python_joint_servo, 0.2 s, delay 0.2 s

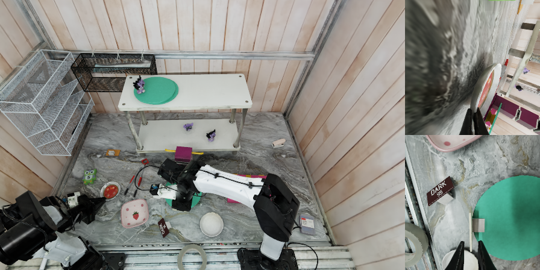R joints 57 100 76 -54 -6 -24, 180 11 106, 1 23 -97, 99 -14 -3, 17. L joints 46 87 17 -5 56 -27, 234 342 22, 69 -48 -54, 52 -18 83, 2. Camera -118 -57 882, 63 -2 -78, -2 -100 1
right.servo_j([1.001, 1.752, 1.329, -0.940, -0.108, -0.413])
right.gripper.move(0.017)
left.servo_j([0.799, 1.526, 0.303, -0.081, 0.984, -0.463])
left.gripper.move(0.002)

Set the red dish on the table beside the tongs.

left.servo_j([0.796, 1.526, 0.293, -0.036, 0.976, -0.481])
left.gripper.move(0.017)
